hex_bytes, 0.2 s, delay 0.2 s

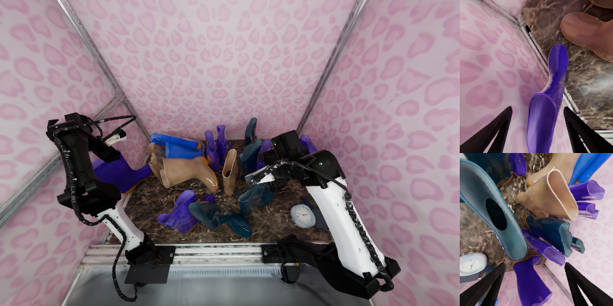R 132 470 293, -25 85 47, -33 -53 78, 93. L -597 525 436, -21 91 34, 78 37 -50, 78. Camera 799, -1 77 64, 100 1 0

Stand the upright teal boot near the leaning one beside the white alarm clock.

8257FB81B83182D7960007E980F84B7CC7ED7F598A
